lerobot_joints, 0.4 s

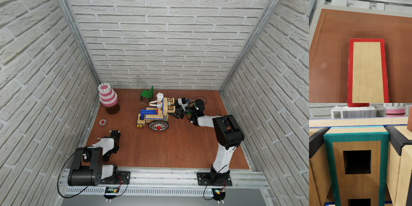R joints 15 112 56 61 -75 5, 373 -39 195, 1 100 2, 100 -1 -2, 51. L joints 1 75 21 -42 -47 -99, 121 429 16, -10 72 -68, 99 12 -2, 57. Camera -115 67 889, 62 0 -79, 1 -100 1
{"right_j1.pos": 14.8, "right_j2.pos": 111.8, "right_j3.pos": 56.4, "right_j4.pos": 60.6, "right_j5.pos": -74.8, "right_j6.pos": 5.4, "right_grip.pos": 55, "left_j1.pos": 0.8, "left_j2.pos": 75.4, "left_j3.pos": 20.8, "left_j4.pos": -42.4, "left_j5.pos": -46.6, "left_j6.pos": -98.9, "left_grip.pos": 61}

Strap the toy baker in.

{"right_j1.pos": 14.8, "right_j2.pos": 111.7, "right_j3.pos": 56.7, "right_j4.pos": 61.7, "right_j5.pos": -75.0, "right_j6.pos": 5.9, "right_grip.pos": 56, "left_j1.pos": 0.6, "left_j2.pos": 75.5, "left_j3.pos": 20.7, "left_j4.pos": -42.2, "left_j5.pos": -47.8, "left_j6.pos": -98.8, "left_grip.pos": 60}
